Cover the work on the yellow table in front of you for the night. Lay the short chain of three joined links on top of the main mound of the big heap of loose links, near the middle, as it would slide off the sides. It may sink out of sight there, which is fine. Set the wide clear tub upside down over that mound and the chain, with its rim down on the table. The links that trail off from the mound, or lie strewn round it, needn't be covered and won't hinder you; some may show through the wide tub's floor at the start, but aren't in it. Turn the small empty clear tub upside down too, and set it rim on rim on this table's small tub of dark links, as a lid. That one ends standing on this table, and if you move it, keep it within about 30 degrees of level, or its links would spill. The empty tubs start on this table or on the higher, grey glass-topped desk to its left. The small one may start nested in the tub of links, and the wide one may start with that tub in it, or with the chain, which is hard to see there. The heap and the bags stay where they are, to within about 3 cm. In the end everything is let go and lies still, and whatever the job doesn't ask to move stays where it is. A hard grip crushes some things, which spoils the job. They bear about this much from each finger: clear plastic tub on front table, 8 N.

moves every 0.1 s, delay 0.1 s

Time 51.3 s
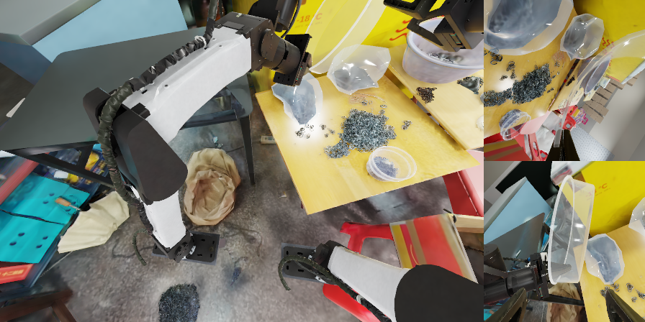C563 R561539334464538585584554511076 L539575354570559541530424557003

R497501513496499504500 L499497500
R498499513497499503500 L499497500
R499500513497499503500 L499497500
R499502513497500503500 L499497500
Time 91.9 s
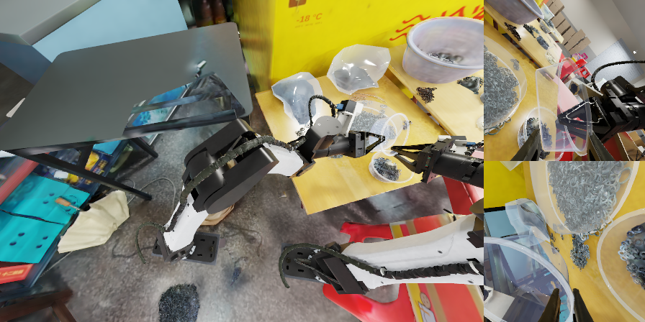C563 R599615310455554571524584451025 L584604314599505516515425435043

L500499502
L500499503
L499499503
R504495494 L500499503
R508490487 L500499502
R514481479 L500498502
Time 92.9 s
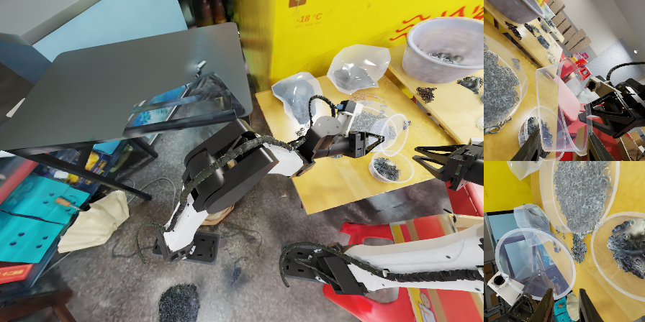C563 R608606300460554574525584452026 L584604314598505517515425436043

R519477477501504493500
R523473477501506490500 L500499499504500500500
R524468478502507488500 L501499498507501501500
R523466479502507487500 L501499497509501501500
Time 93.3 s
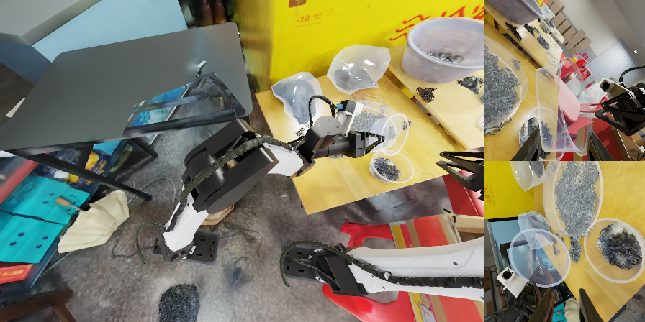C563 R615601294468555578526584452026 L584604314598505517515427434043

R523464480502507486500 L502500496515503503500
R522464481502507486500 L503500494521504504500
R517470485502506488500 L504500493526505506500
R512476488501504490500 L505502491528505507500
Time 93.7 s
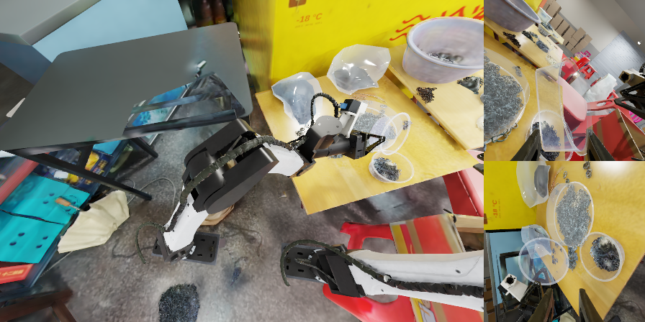C563 R623593288481555581532582452026 L584603315598504517516439422043

R506482493500502493500 L505504489528506508500
R504486497500501494500 L505506488528507509500
R501488498500500495500 L505506488528507509500
R501489498500500496500 L505506488529507509500
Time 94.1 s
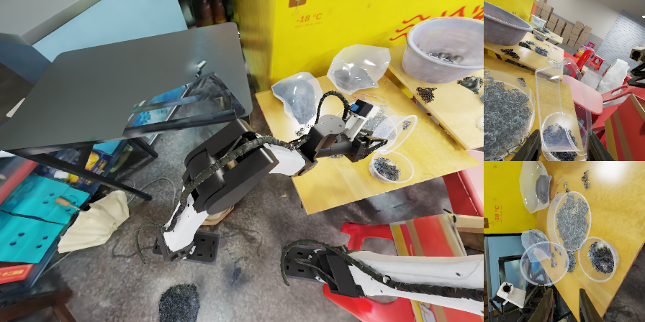C563 R624591287484555582533581452026 L585603313599506515516464408043

R501489498500500496500 L505506488529507509500
R501489498500500496500 L505506487529508509500
R500491498500501496500 L505506487528508509500
R499494498 L504506487528507509500
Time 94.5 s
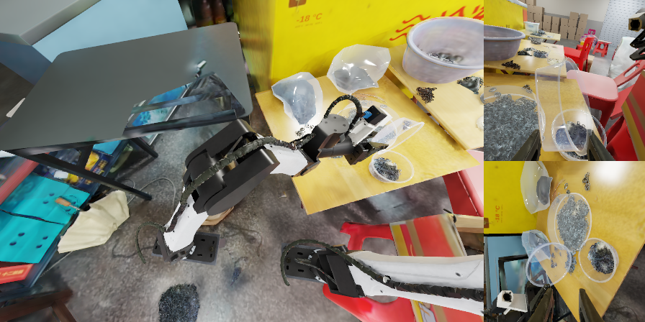C563 R625590287485555582535581452026 L586604312599509512513493401043

R499496499 L504506488528507509500
L504506488528507509500
R501505500 L504504488529507509500
R501506500 L504504488529507509500
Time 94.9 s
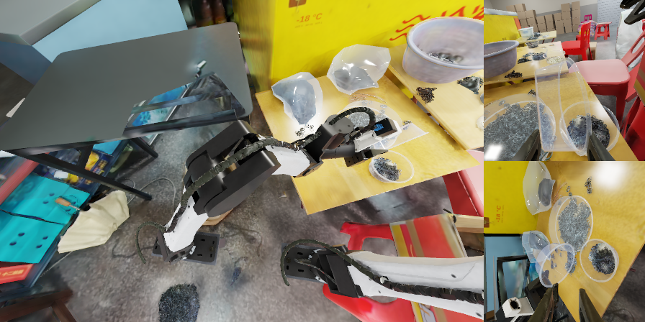C563 R624587286487556582537579452026 L588606310599513511508521403043

R500505500 L504504488529507509500
R500505500 L504503489528506508500
R500503500 L504502491528506508500
R501502500 L503503491528505508500
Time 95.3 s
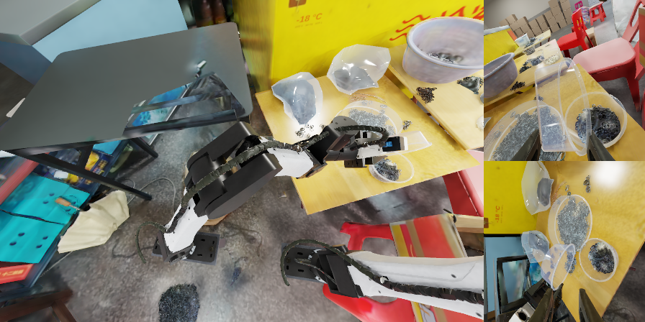C563 R624588286486556582536580451026 L589608307598518509499548412043

L503503492529505508500
L503504491529505508500
L503504492529505508500
L503503492528505508500
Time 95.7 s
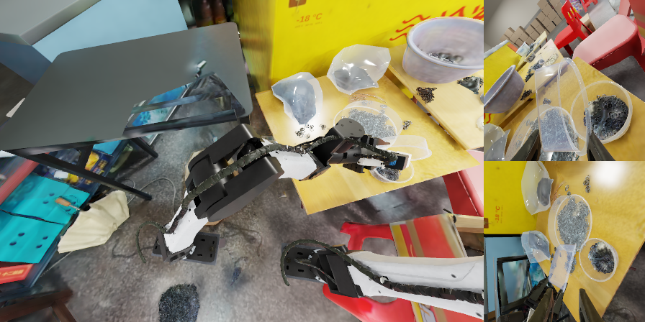C563 R624588286486556582536580451026 L590610306597521510491571430043

L503504492528504508500
L503505492528504508500
L503506492528504508500
L503506492528504508500
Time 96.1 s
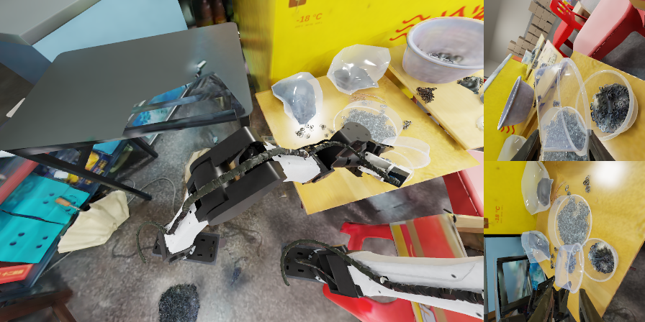C563 R624588286486556582536580451026 L592611304596524512484587453043

L502508493528504508500
L502509493528504509500
L502511494523504508500
L501514495518503507500
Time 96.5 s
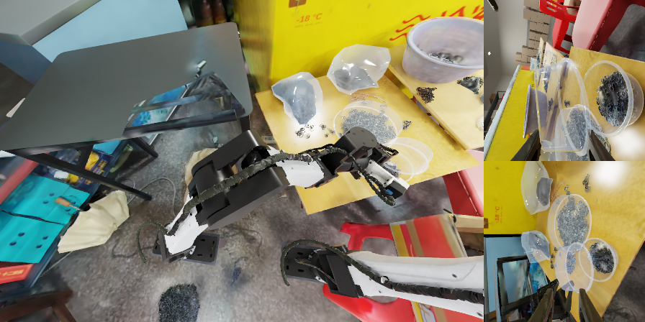C563 R624589286486556582535580451026 L593612302595526515477595480043

L501515496513502506500
L500518497507501505500
L500520497503501504500
L500520497500501504500
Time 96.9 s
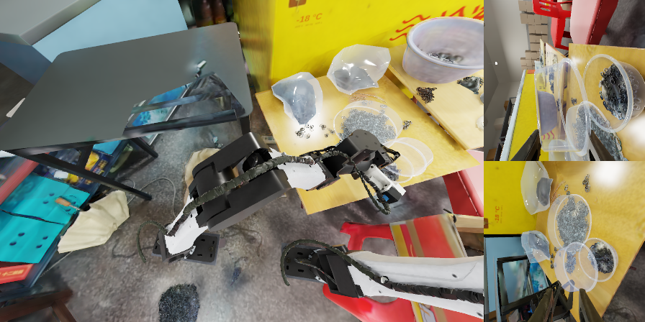C563 R624589286486556582535580451026 L593612302595526517475596492043

L499520496499501503500
L499517496498501503500
L499516496498501503500
L499516496498500503500
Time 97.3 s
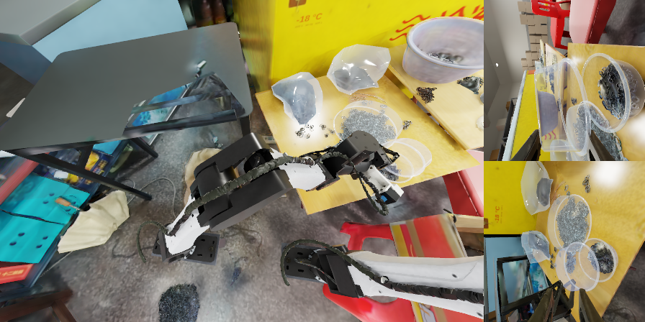C563 R624589286486556582536580451026 L593613302595526517475597493043

L499517496497500503500
L499515496497500503500
L499512497498500502500
L498508498
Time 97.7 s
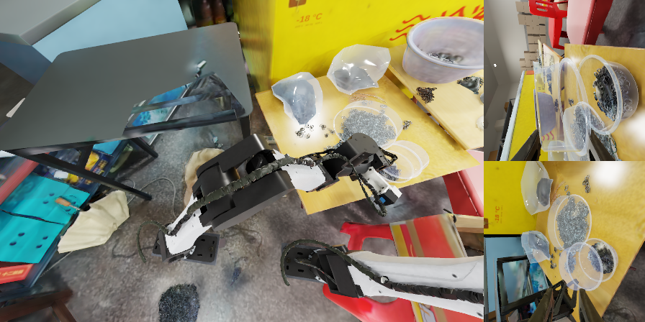C563 R624589286486556582536580451026 L593616301595528517473596493043

L498505499
L498504500
L499502500
hold
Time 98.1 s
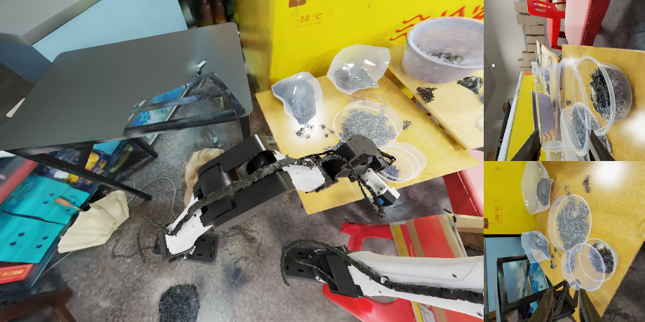C563 R624589286486556582536580451026 L593617301594528517473596492043

hold
L500506500
L501510501
L501515501
